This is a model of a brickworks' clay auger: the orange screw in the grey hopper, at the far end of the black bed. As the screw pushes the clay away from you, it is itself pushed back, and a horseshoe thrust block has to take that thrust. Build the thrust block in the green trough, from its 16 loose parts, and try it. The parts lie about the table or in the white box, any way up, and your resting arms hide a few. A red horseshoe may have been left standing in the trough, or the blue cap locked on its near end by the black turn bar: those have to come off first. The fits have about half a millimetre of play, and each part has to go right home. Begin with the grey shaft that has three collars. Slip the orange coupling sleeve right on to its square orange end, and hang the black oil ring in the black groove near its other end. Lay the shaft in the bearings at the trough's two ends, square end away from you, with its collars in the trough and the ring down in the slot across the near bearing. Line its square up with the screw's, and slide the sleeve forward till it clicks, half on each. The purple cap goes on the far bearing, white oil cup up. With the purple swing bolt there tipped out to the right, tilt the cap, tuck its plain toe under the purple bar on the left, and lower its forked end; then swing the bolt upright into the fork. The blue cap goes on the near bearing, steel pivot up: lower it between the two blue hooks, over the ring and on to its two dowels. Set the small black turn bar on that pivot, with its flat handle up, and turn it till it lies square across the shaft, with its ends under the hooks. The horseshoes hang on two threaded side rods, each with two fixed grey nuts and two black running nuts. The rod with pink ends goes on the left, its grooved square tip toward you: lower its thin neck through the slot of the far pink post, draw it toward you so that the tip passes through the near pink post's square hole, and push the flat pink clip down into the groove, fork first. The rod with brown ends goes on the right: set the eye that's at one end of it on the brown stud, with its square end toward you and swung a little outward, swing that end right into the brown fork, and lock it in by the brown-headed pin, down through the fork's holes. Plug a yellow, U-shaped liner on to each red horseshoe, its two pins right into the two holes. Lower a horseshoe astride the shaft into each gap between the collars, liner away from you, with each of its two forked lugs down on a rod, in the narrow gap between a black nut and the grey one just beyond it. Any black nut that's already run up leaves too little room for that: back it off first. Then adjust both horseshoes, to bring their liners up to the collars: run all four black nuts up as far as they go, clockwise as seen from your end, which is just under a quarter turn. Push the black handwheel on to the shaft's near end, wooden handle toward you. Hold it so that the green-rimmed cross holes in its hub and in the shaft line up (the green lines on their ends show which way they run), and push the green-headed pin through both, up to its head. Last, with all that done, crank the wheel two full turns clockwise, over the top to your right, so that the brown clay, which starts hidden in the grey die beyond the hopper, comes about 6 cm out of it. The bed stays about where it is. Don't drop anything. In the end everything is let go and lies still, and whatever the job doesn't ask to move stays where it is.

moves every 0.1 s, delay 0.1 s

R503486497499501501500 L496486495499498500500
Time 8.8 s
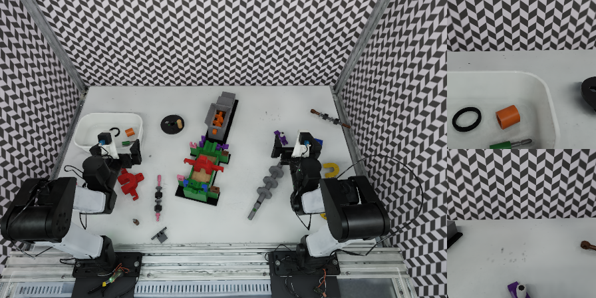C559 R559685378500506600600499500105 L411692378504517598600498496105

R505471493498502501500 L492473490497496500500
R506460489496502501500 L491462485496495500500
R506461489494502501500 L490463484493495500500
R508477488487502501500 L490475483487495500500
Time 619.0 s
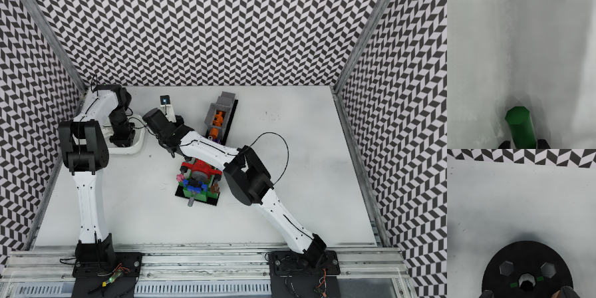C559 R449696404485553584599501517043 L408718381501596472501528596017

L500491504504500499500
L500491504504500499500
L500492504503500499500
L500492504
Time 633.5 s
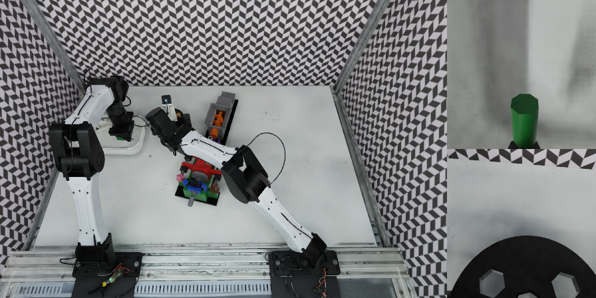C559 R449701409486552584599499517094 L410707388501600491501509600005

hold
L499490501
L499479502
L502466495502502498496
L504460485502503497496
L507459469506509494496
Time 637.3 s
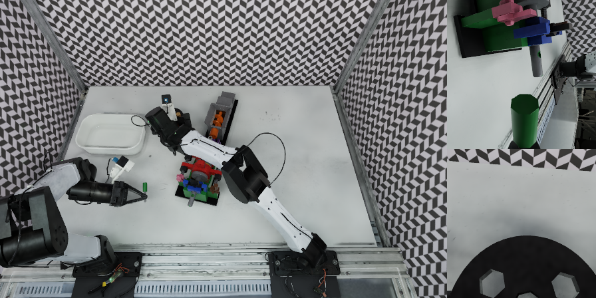C559 R449700409486551585599500517094 L440692324592540504539412472005

L508501500513507492496
L508501500511506492496
L507501501511506493496
L506499502510504494496
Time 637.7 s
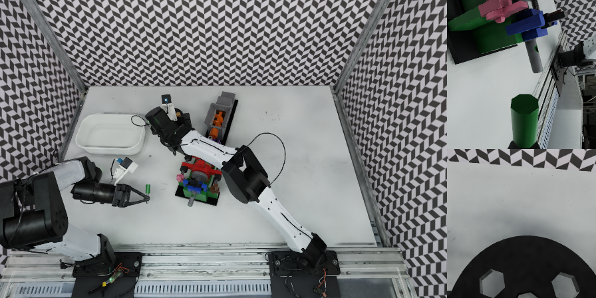C559 R449700409486551585599500517094 L441695324593536499532413463005

L505496503508502495496
L504494504507500495496
L504493504505499496496
L504493503504498496496
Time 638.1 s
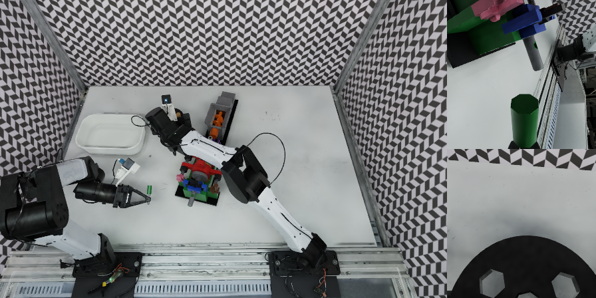C559 R449700409486552585599500517094 L441696324594534497530414458005

L503493503503498496496
L503493503503498496496
L503494502503499497496
L502495501
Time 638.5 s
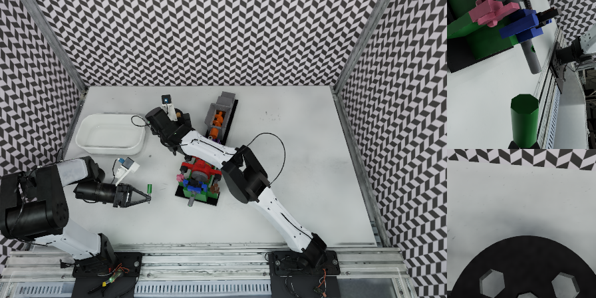C559 R449700409486552585599500517094 L442695325595532499528414457005

L501497500
L500498499
hold
hold
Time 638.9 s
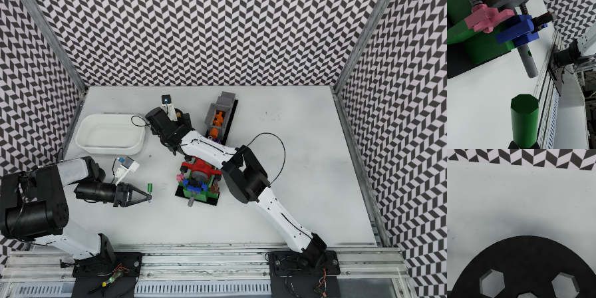C559 R449700409486552585599500517094 L442694325595531499528415455005

hold
hold
hold
hold
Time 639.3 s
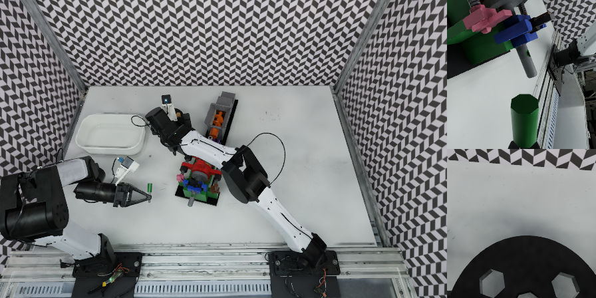C559 R449700409486552585599500517094 L442694325595531499527415455005

R499489489499495496490
R497478477498489492490
R499469468498484486490
R500455461498480484490
R500444460500478484490
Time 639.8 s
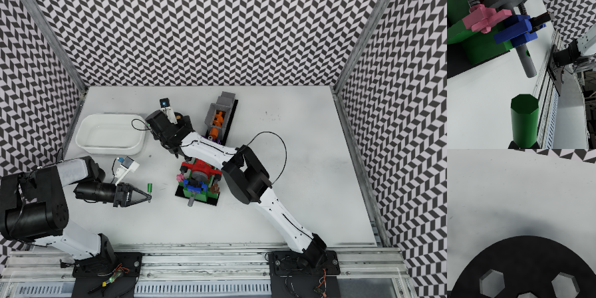C559 R450700403485556581596488526094 L442694325595531499527415456005

R502444461501477483490
R506454461500477481490
R507466459499477479490
R508475457498477477490
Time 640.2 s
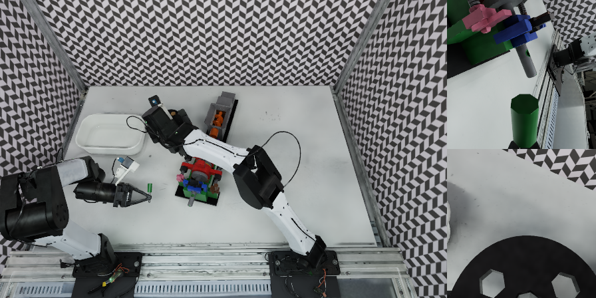C559 R450685393478557579586474543094 L442694325595531499527415456005

R509478456497476477490
R509477455497476477490
R510476455498476478490
R511477455498476478490
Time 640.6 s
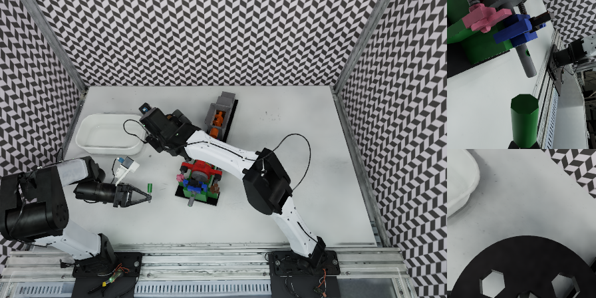C559 R451680381475564573566456561094 L442694325595531499527415456005

R512481454498476478490
R512484454498477477490
R513487453497477477490
R514490453497477477490
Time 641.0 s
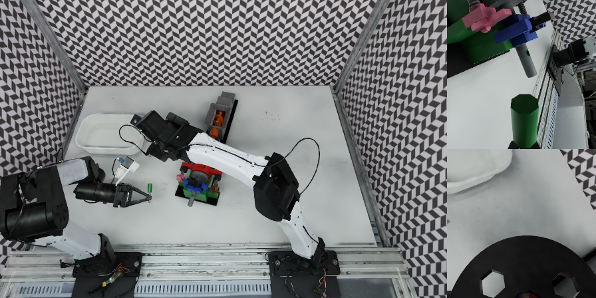C559 R452676371474569568545446571094 L442694325595531499527415456005

R515490453497477477490
R516490454498477477490
R517491454498477477490
R518493455498478477490
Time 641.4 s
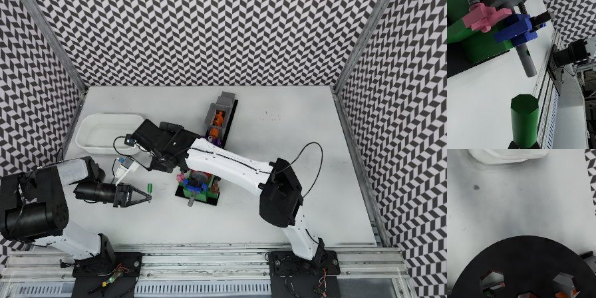C559 R453675359476574562517440578094 L442694325595531499527415456005

R520495456498479477490
R521496458499479476490
R522497459499479476490
R523498459500479476490
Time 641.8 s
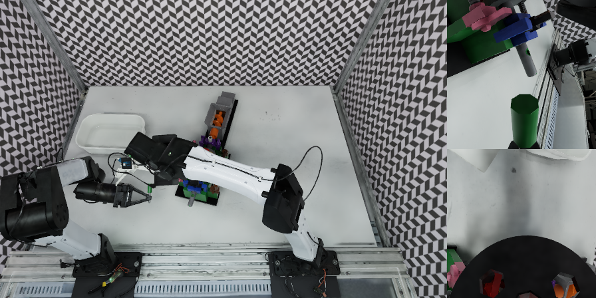C559 R454677346480580556485441579094 L442694325595531499528415456005

R523499459500479476490
R524503460499479476490
R524507461499479475490
R526511462499480474490
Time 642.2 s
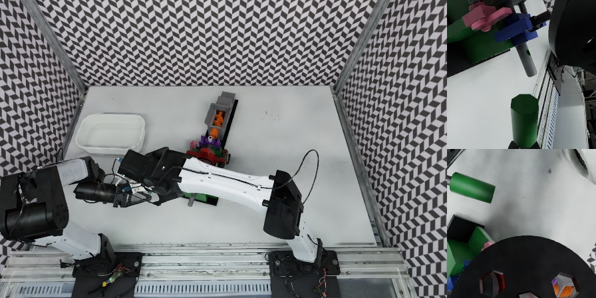C559 R455679335485584553458446573093 L442694325595531499528415456005

R526511463499480474490
R526515463499479474490
R527518465499479473490
R528522466499479472490
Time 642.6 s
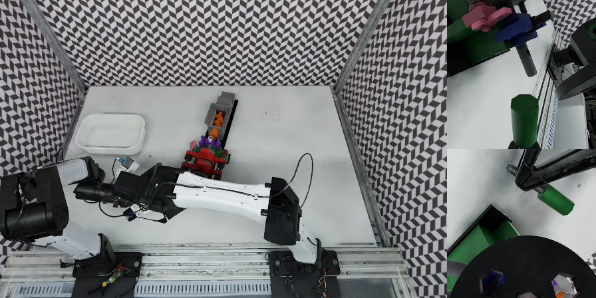C559 R457682325489586550438454564093 L442694325595531499528415456005

R527523468499479473490
R527528469499479472490
R528532471499479471490
R527538473499479470490
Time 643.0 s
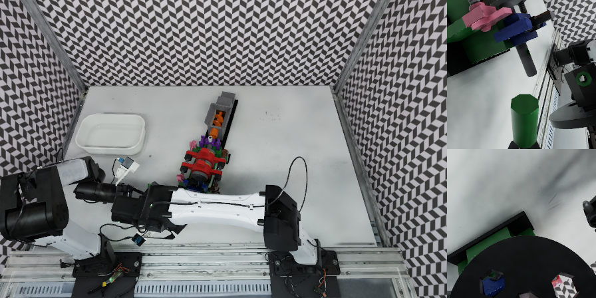C559 R460690314495587549418469547093 L442694325595531499528415456005

R527542475500480470490
R525533483500485475490
R524530487500487478490
R522525491500489481490
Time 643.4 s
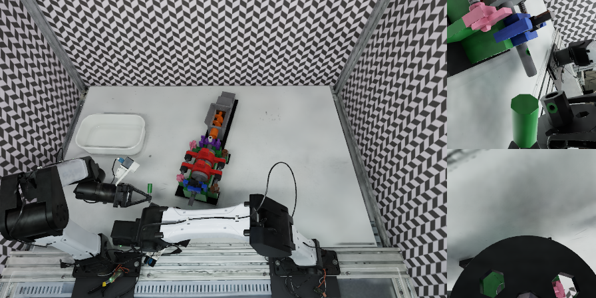C559 R462699308503587549408484535093 L442694325595531499528415456005

R522525492500489482490
R520524491500490483490
R521516498500493486490
R520508504500495489490
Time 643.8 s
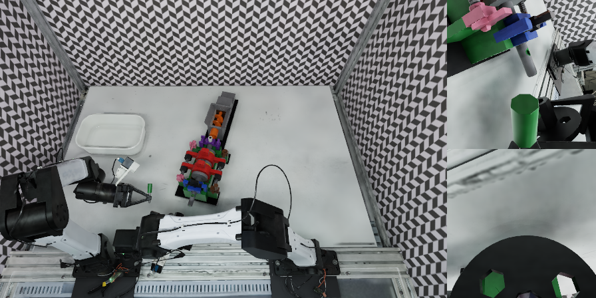C559 R462705306506587549404490528093 L442694325595531499528415456005

R521502508500497490490
R522500510500498491490
R522498511500499491490
R523497512500499491490
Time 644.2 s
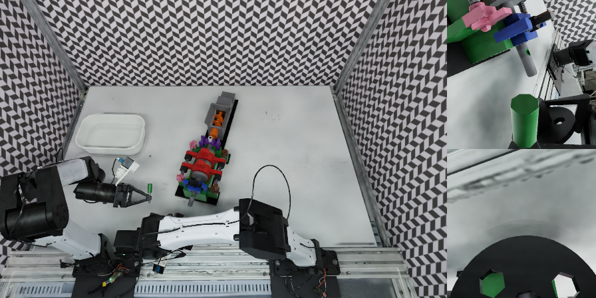C559 R463706308506587549404492527093 L442694325595531499528415456005

R523495511500499492490
R522495507500498492490
R521494504500498493490
R520493502500498493490
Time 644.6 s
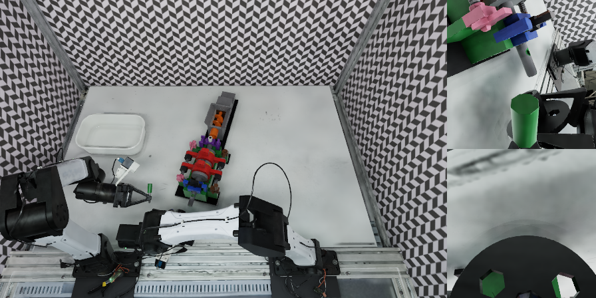C559 R463706310507587550404493527093 L442694325595531499528415456005

R520493502500499493490
R520492502500499493490
R520492502500499493490
R519492501499499494490
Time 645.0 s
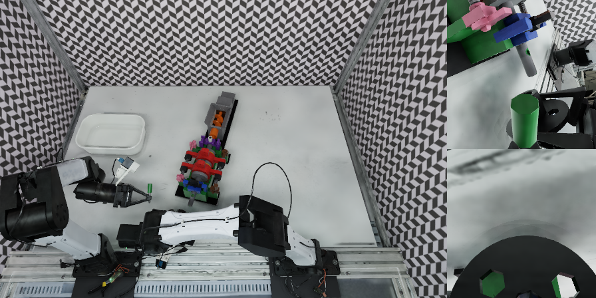C559 R465706310509586550404495526093 L442694325595531499528415456005

R515493501499499495490
R510496500500500496490
R505500499
R502502499
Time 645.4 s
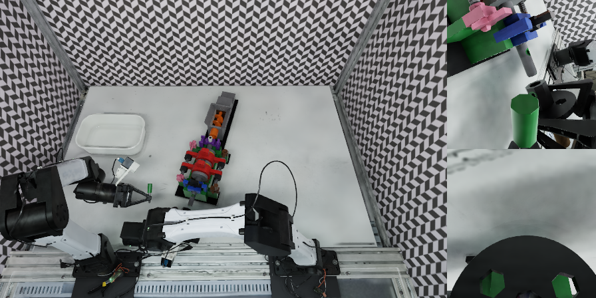C559 R469704311512586550403498525093 L442694325595531499528415456005

R500502499
R499503499
R498503500
R498503500
R498503500
R498502500
R498502500
R498502500
R498502500
R498502500
R498502500
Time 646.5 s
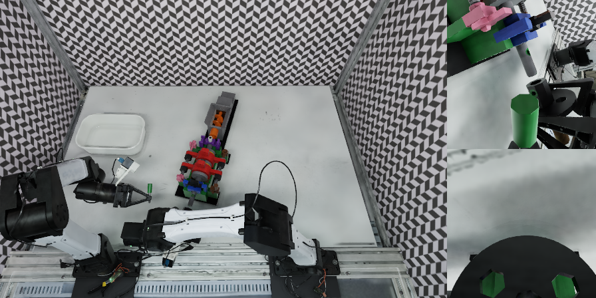C559 R469704311513586550403499526093 L442694325595531499528415456005

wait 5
R501500502
R501499504
R502499506
R503499507
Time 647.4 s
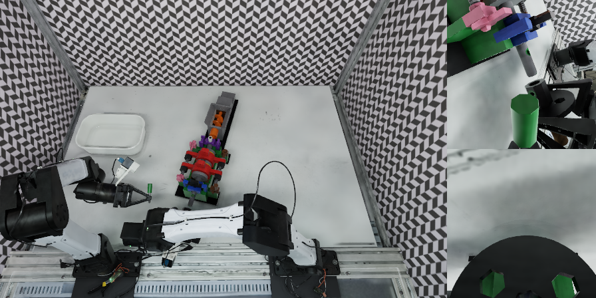C559 R468704311512586550403499526093 L442694325595531499528415456005

R503499506
R503499504
R503499501
R503499500
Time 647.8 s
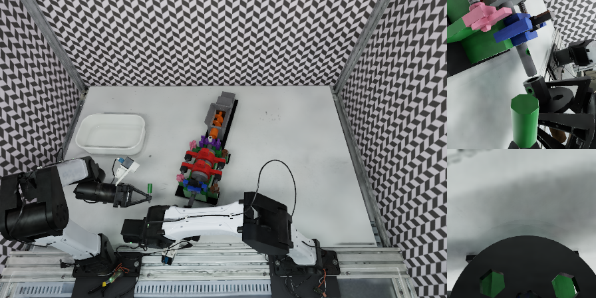C559 R468705313512586550404498527093 L442694325595531499528415456005

R504499500
R504499501
R503498501
R501495501
